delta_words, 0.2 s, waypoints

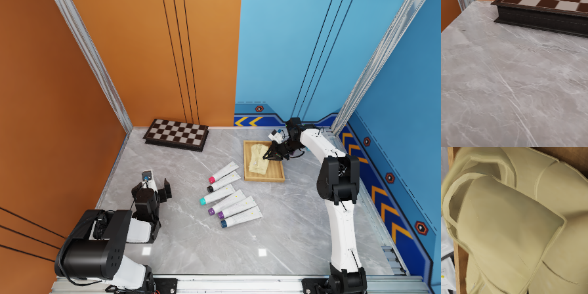R 210 749 563, -64 76 8, 77 64 5, 11. L -287 726 415, -23 32 92, 97 8 22, 96. Camera 797, -1 77 64, 100 1 0

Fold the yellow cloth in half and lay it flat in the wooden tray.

R right 3 down 2 away 1 tipnear 1 cw 1 close 11 L right 0
